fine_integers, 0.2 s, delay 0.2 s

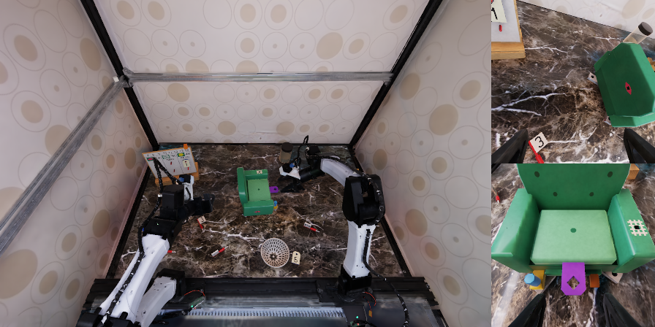R 398 -109 102, -6 81 -58, 100 8 0, 55. L 287 228 175, 74 -31 -60, -12 -93 34, 95. Camera -123 63 884, 64 -1 -77, -1 -100 1
39847,-10867,10211,-15706,-17015,-8147,5535,28662,22844,17506,25246,527,11536,9540

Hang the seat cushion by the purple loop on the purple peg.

39878,-9904,9053,-15707,-17015,-8147,5008,28665,22836,17530,25238,523,11541,9540
